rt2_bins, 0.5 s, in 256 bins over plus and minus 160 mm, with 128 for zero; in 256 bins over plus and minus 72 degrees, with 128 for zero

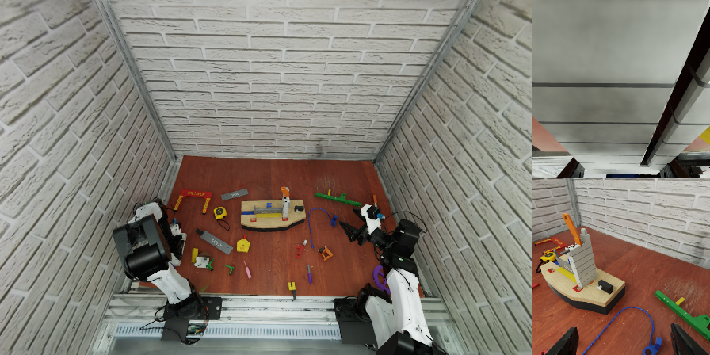R 265 -257 212, 76 62 -21, 64 -77 2, 76. L 169 421 43, -38 -5 -92, 3 -100 4, 60. Camera -107 56 915, 62 -1 -79, 1 -100 2

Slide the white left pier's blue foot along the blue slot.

0 128 128 128 128 128 128 47 182 78 149 102 88 107 203
